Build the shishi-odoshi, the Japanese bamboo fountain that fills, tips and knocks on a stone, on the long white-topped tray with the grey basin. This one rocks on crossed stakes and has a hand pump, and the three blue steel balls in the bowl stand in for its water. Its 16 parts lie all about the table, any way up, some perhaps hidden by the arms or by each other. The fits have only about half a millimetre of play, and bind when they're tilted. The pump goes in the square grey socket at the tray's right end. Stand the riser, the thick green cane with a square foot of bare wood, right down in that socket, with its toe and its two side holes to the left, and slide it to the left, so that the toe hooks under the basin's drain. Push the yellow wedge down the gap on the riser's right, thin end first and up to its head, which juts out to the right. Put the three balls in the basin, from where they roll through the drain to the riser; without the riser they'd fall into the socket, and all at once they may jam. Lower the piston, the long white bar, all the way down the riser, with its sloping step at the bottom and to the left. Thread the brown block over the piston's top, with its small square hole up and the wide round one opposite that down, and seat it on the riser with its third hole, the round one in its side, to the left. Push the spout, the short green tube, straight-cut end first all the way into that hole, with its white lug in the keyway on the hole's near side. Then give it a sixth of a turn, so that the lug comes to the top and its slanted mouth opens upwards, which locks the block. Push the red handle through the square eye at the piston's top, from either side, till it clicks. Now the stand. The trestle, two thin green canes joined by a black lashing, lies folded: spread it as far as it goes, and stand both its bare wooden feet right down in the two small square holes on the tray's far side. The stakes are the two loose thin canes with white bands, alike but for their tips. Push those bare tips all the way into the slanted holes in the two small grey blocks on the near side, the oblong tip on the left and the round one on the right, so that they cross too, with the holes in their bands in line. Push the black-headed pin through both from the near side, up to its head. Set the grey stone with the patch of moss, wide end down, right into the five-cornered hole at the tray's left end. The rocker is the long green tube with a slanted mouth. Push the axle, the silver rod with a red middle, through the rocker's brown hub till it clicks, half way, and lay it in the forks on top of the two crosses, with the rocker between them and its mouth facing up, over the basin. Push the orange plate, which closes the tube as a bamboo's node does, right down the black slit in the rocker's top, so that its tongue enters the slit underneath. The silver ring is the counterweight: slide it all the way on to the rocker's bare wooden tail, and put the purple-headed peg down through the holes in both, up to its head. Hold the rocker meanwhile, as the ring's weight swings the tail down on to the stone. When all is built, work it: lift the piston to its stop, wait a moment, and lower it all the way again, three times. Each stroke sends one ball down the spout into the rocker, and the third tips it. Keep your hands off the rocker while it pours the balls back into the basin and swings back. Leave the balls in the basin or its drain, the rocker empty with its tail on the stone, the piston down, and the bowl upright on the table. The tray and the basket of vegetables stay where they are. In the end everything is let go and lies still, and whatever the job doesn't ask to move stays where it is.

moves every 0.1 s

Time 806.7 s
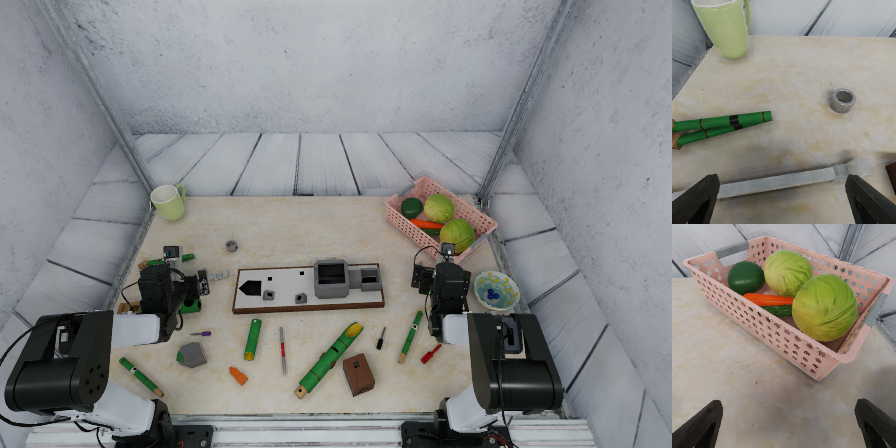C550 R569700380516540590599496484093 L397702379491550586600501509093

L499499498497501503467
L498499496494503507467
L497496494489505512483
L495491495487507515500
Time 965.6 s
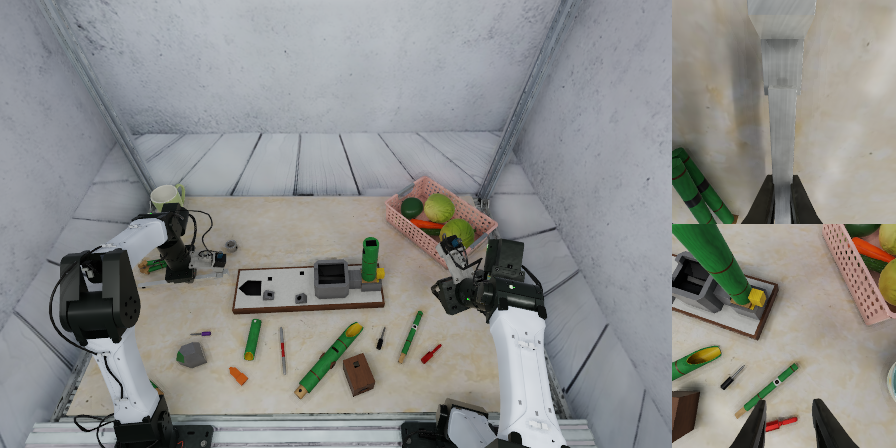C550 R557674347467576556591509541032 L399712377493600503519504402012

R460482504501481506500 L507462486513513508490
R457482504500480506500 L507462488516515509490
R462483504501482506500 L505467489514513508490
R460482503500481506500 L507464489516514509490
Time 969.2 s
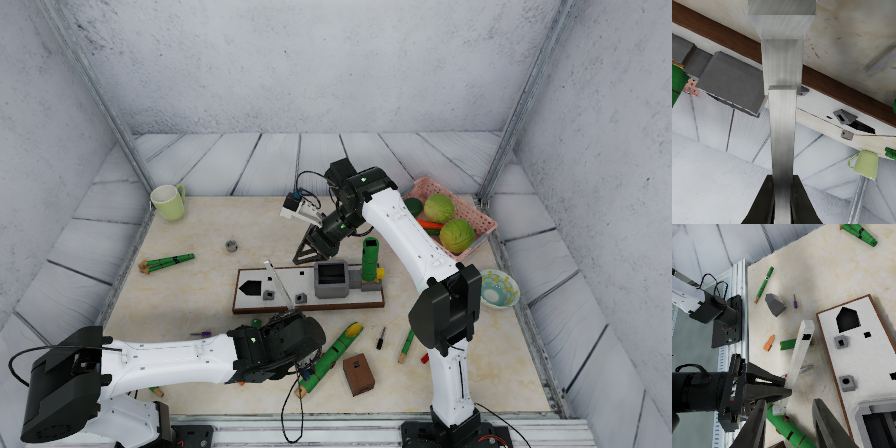C550 R478656355425561475507545589032 L477690341505555583410539479012

L517475506512499494490
L514476506511498494490
L514478505510499495490
L514478505509499495490
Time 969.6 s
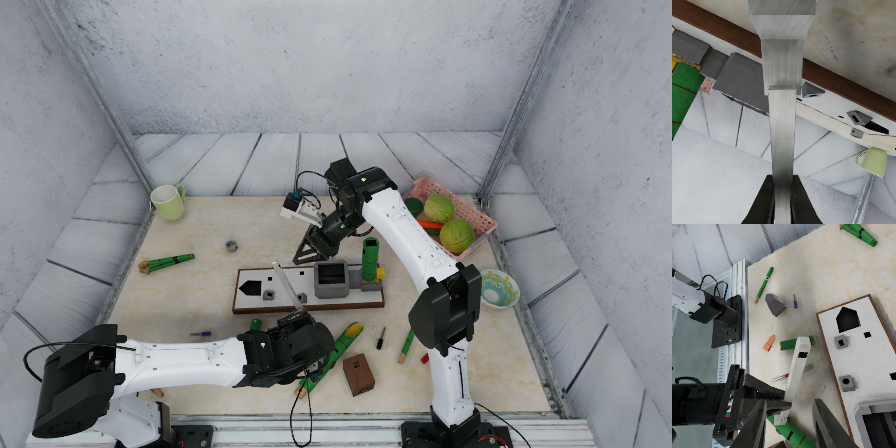C550 R478656355425561475507545589032 L481690341506551586410540483012

L512478504509499494490
L511478505509498494490
L511478504509498494490
L511479505508498495490
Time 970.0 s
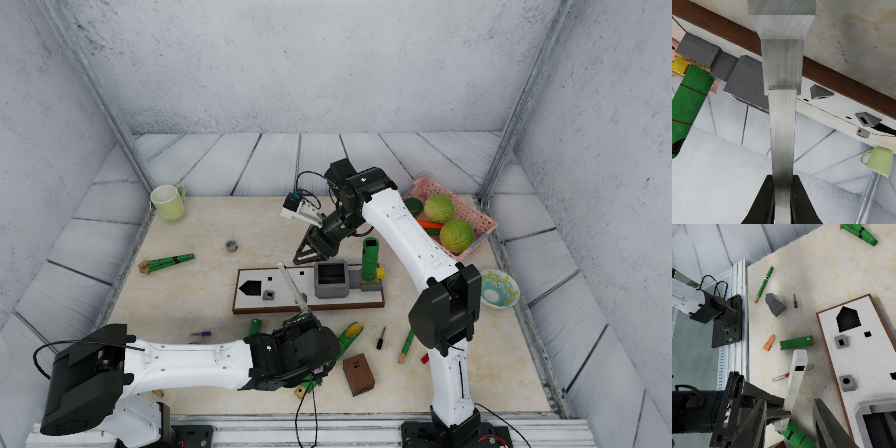C550 R478656355425561475507545589032 L484689340507549587410541485012

L508478505508498495490
L505479506507498495490
L502479506506498495490
L502480505506498495490
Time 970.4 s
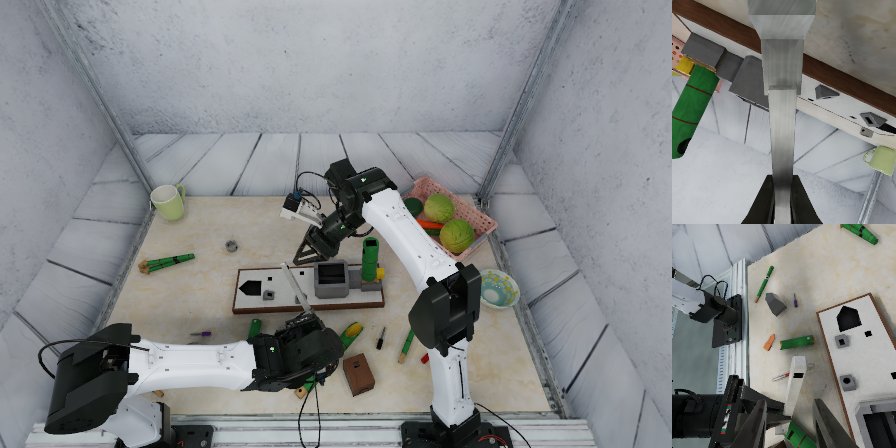C550 R478656355425561475507545589032 L485689340507548588410541486012

L501480505506498495490
L501480505506498494490
L501482505505498495490
L501484503504498495490
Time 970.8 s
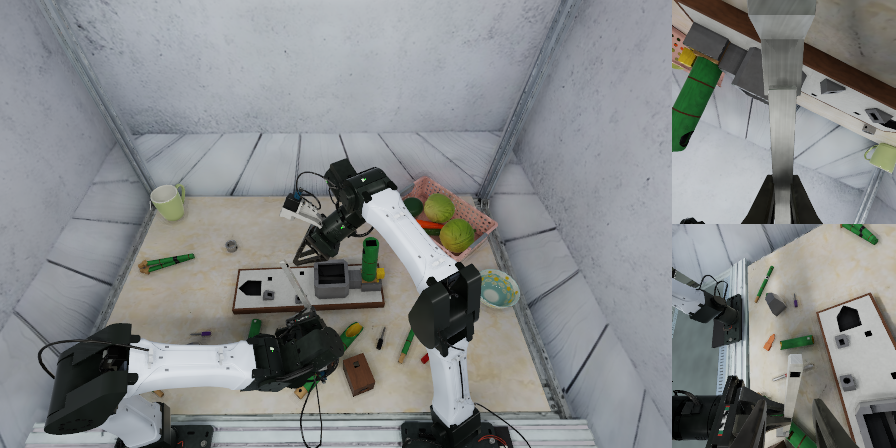C550 R478656355425561475507545589032 L486687341507544589411543486012

L500487502502499496490
L500491501501499497490
L500495500
hold
